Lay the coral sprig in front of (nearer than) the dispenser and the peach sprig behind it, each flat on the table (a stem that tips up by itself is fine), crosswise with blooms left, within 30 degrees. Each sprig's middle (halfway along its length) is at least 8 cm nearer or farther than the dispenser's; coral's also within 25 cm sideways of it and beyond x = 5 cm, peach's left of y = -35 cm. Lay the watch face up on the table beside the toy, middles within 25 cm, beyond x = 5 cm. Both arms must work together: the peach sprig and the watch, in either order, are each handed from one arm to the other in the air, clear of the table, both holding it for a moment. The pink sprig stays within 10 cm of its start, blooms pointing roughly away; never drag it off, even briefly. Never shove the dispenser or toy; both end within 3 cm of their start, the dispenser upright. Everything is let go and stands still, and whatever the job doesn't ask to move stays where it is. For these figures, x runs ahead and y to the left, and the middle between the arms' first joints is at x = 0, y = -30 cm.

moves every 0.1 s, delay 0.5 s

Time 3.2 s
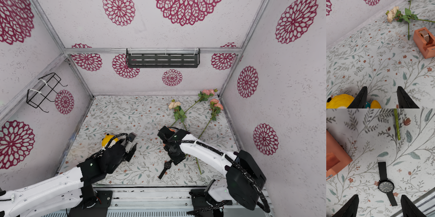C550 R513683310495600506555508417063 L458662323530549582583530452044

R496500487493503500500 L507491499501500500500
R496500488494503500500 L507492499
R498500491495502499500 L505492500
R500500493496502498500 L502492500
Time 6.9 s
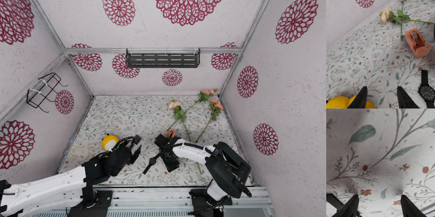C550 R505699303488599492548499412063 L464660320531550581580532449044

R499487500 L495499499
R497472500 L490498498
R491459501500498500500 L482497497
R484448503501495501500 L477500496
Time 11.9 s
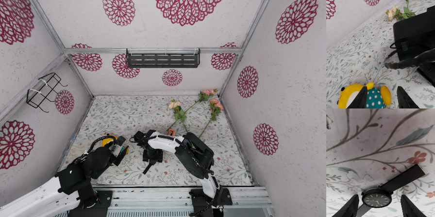C550 R484700308499599486600500494062 L448656317532550581580531449044

R501502500500501500460
R500487501
R500472502500500501490
R499472503
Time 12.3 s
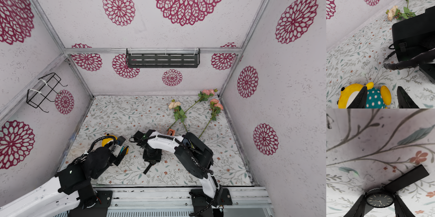C550 R484700308499599485600500494042 L448656317532550581580531449044

R500461507502500504490
R502452510503499505490
R502441514504499507490
R499438526506498510490 L505501501
R500441534507498511490 L509501502
R501448538506498511490 L513502502
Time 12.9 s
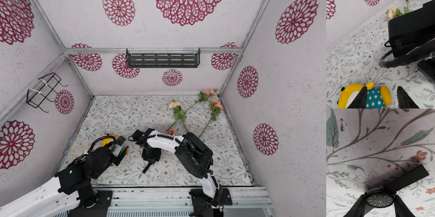C550 R483698308499599486600500494042 L448656317532549581580531449044

R501456539505497510490 L519501502
R499463540505497510490 L523498502
R498471541504496509490 L526496504502500497500
R501481526502497505490 L519492504502499496500
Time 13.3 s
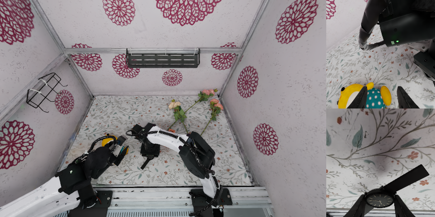C550 R481688313494599489600505495042 L448657318532550581580531449044

R501483524501497505490 L518487505503499494500
R501481521501497505490 L517483504504499493500
R499478524502497507490 L519484504503499494500
R501479524503498507490 L517486503502499495500
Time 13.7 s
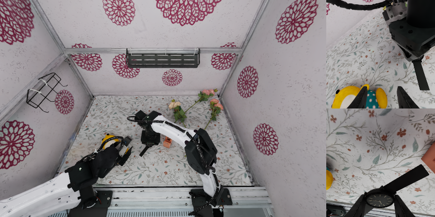C550 R479678328484599496599516497042 L453661318530553579578533448044

R502480519502498506490 L515486503502499495500
R501482514502498505490 L512486502502499495500
R500482511501499505490 L511487502502500496500
R501482510501499504490 L510487501502500496500
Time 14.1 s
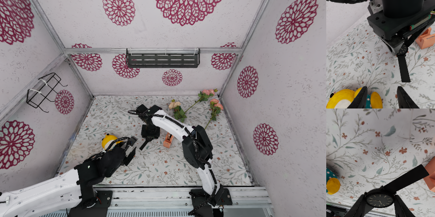C550 R478677336482598497598518499042 L458663319530553579578534448044

R502482511501499504490 L510487501502500496500
R503482511501499505490 L510488501502500496500
R504482510501500504490 L510488501502500496500
R503482509501500504490 L510488501502500496500
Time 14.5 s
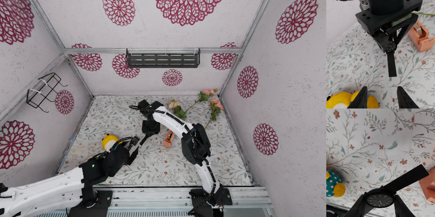C550 R477676342479598499598521501042 L461663320530553580579534448044

R502482507501500504490 L509487501501500496500
R503483504501500504490 L508487501501500496500
R504484502501500503490 L507487500501500496500
R504484502501500503490 L506489500501500497500
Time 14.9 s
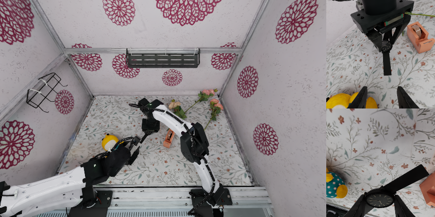C550 R477675345477597499597523502042 L462663320530552580579534449044

R504484502501500503490 L506489500501500497500
R504484502501500503490 L505491500
R504484502501500503490 L502496499
R502485502502500503490
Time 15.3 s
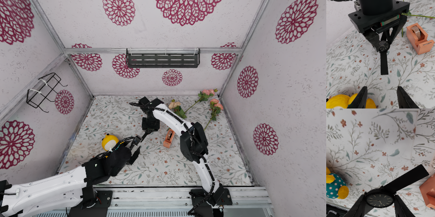C550 R476675346477597500597524502042 L463663320530552580579533449044

R500486500502500503490
R499488499502500502490
R499489499
R499492500
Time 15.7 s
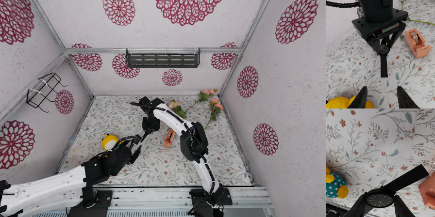C550 R477675346476597499597524502042 L464660320532550581580531449044

R499496500
hold
hold
hold
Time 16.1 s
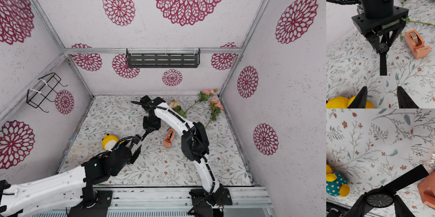C550 R478673347475597499597525502042 L464660320532550581580531449044

L502508508
L504516515
L507523522501500500500
L507525523
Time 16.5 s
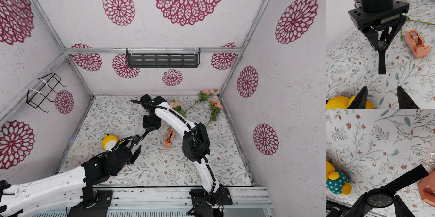C550 R477671347474597500596526502042 L464660320531550581580531449044

L508520519
L510512517502502497500
L510507515502503496500
L508507514501503497500
L506506512501502498500
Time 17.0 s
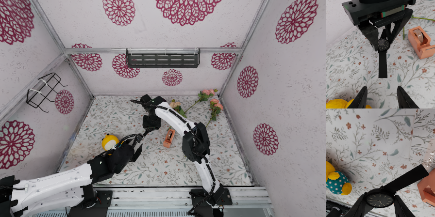C550 R477671347474597500596526502042 L465665324528551581581533451044

L506505510501502498500
L506504509501503498500
L505503509501502498500
L505503510
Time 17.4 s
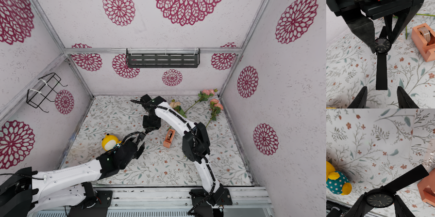C550 R477671347474597500596526502042 L467670329528551581581533451044

L506503509
L505500507
L504497505501502498500
L504495505501502498500
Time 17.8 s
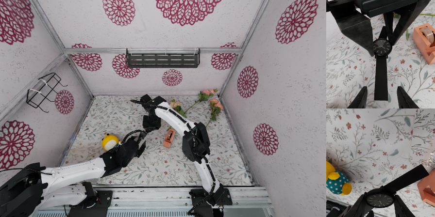C550 R477671347474597500596526502042 L468672332529551581581532451044

L504495504501502498500
L504496504501502498500
L503497503
L502498502
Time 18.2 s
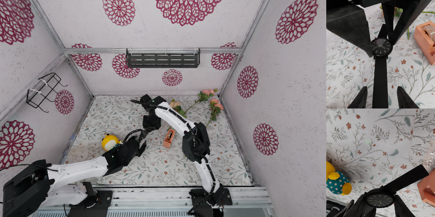C550 R477671347474597500596526502042 L468674333528551581581533451044

hold
hold
hold
L500501500500500500460
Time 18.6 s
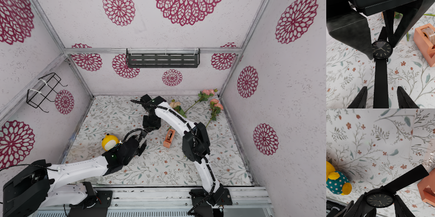C550 R477671347474597500596526502042 L469673334530550581581532450044

L500501500500500500460
L500500500500500500479
L500501500500500500484
L500501500500500500484
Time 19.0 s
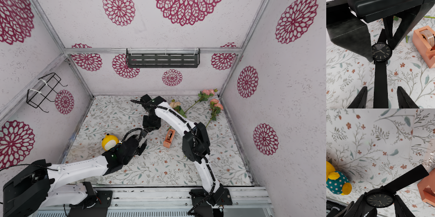C550 R477671347474597500596526502042 L469673335531550581580531450044

L500501500500500500484
hold
hold
hold
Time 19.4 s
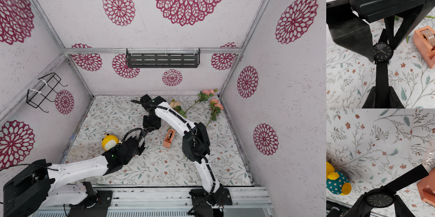C550 R478671347474597500597526502042 L469673335531550581581532450017

hold
R499500500500500501519
R499500500500500501519
R499500500500500501517
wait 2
R501499499
R512489501500500499500 L489501491500498499490
R522479504501500499500 L479502482500497499490
R534482498506499498500 L479502483500492497490
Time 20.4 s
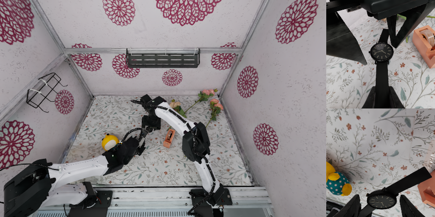C550 R477671347473596501596527502060 L469673335531550581580532449017

R542486493511499497500 L483500491499486496490
R550494489515499495500 L487503498498481497490
R530495498514498497500 L489504499498485498490
R525500502515498498500 L491501501499484497490
R527505502516498498500 L491498503500482496490
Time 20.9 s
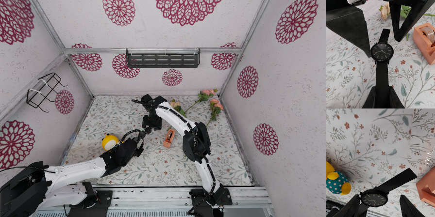C550 R479670347473596500596527502060 L467673332531549581581531450017

R538510495516499496500 L492497503500480495490
R528501501515499497500 L492497503500484497490
R526497505517499498500 L490498503500483497490
R528501503517498497500 L489499503500482497490
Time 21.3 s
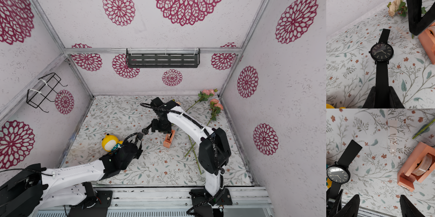C550 R493668340476597507597524504060 L464674331523550584587527459018

R538507496516499495500 L490500503499481497490
R528502501514499496500 L490499501500485498490
R527500503515499497494 L489499501500484498490
R530502501516498497494 L488499501500482498490
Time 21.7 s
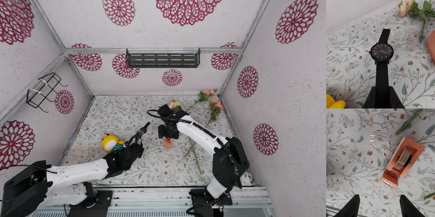C550 R503671335479596517598521507060 L463674332514549586593523472018

R539507494516499495500 L489499503500480498490
R528501499514499496500 L490499501500484499490
R526499502515499496493 L487500500500484499490
R529502501515498495493 L486501500500483499490
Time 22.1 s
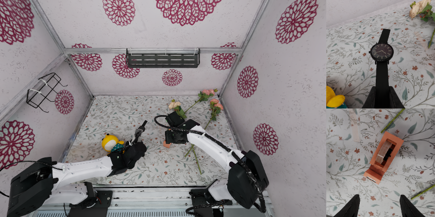C550 R513673331481594528598517509059 L463674333504550587597518485018

R539507494516499494500 L487500501500481499490
R529502498513499495500 L488499500500485501490
R528500499514499495492 L486499499500484501490
R530501498514498494492 L485500499500483501490
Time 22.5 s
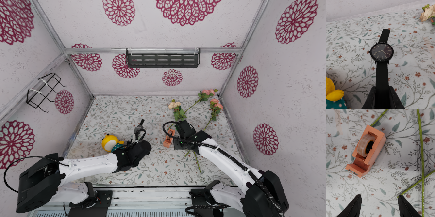C550 R523675326482591539598514512053 L462674334494551586599512499018

R539506492515499494500 L485501500500481501490
R529502496512498494500 L485500499500485502490
R525501497511497494500 L483501498500481502490
R523501496510496495500 L482501498500477501490
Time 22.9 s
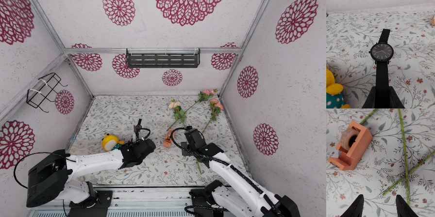C550 R533678322484586548599511513048 L462674336486553584599508511018

R518504496506497495500 L481510502500476501490
R509500499504497497500 L476518503500477501490
R499498503502495497500 L474529501500483504490
R499501502499497498500 L478533499500489505490
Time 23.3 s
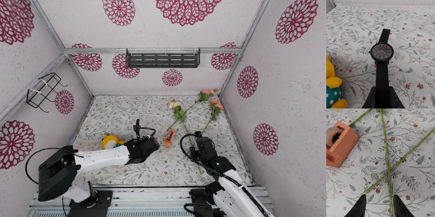C550 R544678319487578561599506513040 L462675336477555580597502526018

R499501502 L484531497501494506490
R500501503 L486526497501497506490
R500499503 L487523497501498506490
R500497503 L488518498501498506490
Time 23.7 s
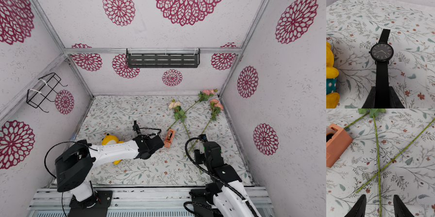C550 R550679317489574567599502513040 L461680338465558574589497545018

R500496503 L488516498501498506490
R500496503 L487512497500498507490
R500496503 L485511496500499508490
R500497502 L485510496500499508490
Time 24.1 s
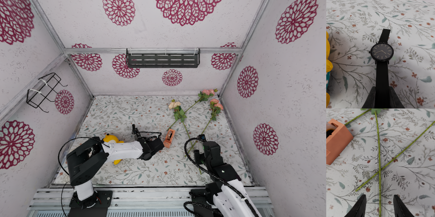C550 R549680317489575565599501516040 L460690339461559571587497550018

R500497501 L484511495499499508490
R500498501 L485511496499498509490
R500498501 L485511496499498509490
R500498501 L485508495499499509490
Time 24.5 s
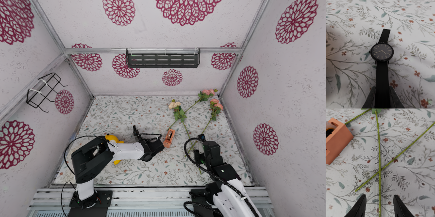C550 R549680317489575565599501516040 L460694339462559572586495550018

R500498501 L485503496500499508490
R500498501 L485501496500499508490
L485500495499499508490
L484501495499499508490
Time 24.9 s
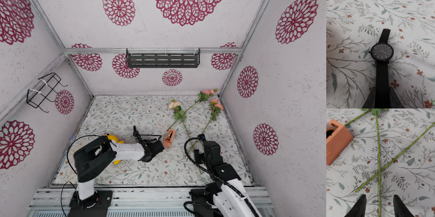C550 R549680318489575566599501516040 L460697339462559572586494550018

L484501495499499509490
L485500495499499508490
L488500496498499507490
L492500497499499505490
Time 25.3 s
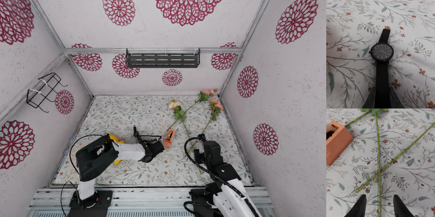C550 R549679318489574566599501516040 L460698339462558572586494550018

L496500499
hold
hold
hold
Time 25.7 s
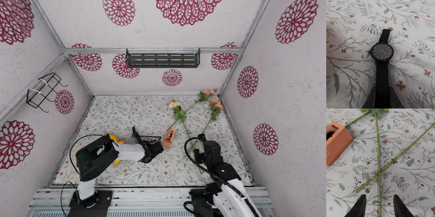C550 R549679318489574566599501516040 L458699338460557572586498550018

L502500501
L502500501
L502500501
L502500501
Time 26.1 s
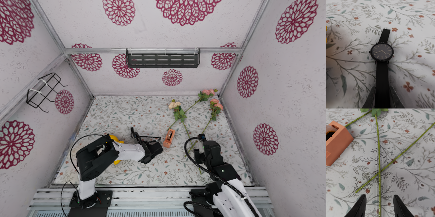C550 R549679318489574566599501516040 L456699338457556571586502551018

L502500501
L502500501
L502500501
R499515500501500500493 L502500501500500499522
R499530500500500500493 L502500500500500499522
R500531498 L502500500500500499518
R500536497 L502499500
R499534500 L502498500
R499537500 L501487500
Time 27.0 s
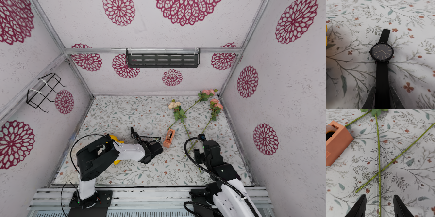C550 R549679318489574566599501516039 L456699338457556571586502551019

R499534499 L501479499
R498521502 L500478499
R498510503504500501500 L499474498
R498504502503500501500 L498475497
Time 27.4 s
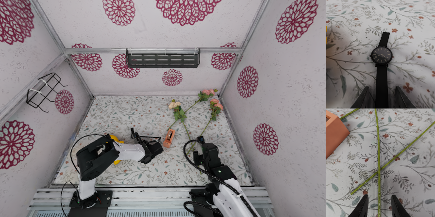C550 R549688318489575566599501516034 L456698338457555571586501551038

R499504499 L498476496
R499507496 L498478496
R500508495 L498480497
R500508494 L498482496
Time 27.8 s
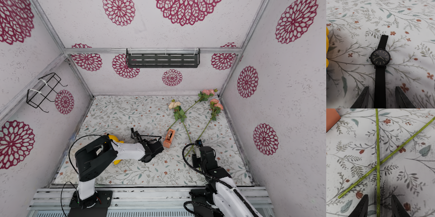C550 R549697318489576564599501516034 L457695338457556571586502551038

R500507494 L499482497
R500505496 L499482497
R501504497 L500483497
R502503498 L500486497
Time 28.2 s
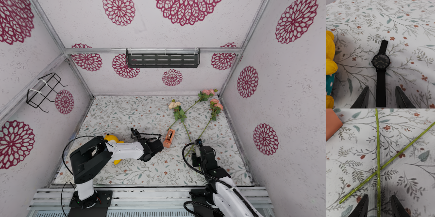C550 R549696319488573567599501516034 L456691338456556571586502551038

L500489497
L500490498
L501490498
L501492498
